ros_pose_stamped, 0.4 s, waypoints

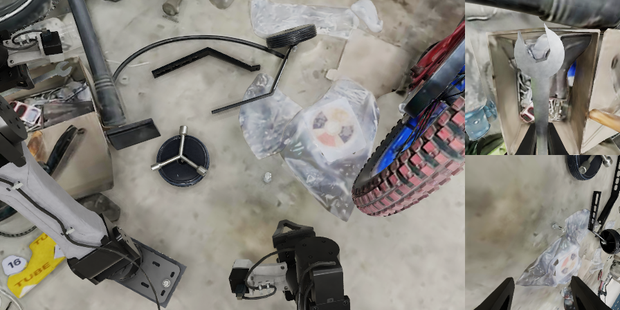R 161 -56 142, 45 38 -81, 62 52 59, 61. L 208 522 154, 6 -9 -99, -68 -73 3, 12. Camera 90 17 851, 23 11 -97, 45 -89 0
right_pose: {position: {x: 0.1614, y: -0.0560, z: 0.1417}, orientation: {x: 0.401, y: 0.862, z: 0.282, w: 0.129}}
right_gripper: {position: 0.0606}
left_pose: {position: {x: 0.2084, y: 0.5217, z: 0.1545}, orientation: {x: 0.930, y: -0.363, z: 0.044, w: 0.032}}
left_gripper: {position: 0.0122}

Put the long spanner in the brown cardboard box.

right_gripper: {position: 0.0597}
left_pose: {position: {x: 0.2080, y: 0.5214, z: 0.1415}, orientation: {x: 0.921, y: -0.383, z: 0.059, w: 0.032}}
left_gripper: {position: 0.0000}
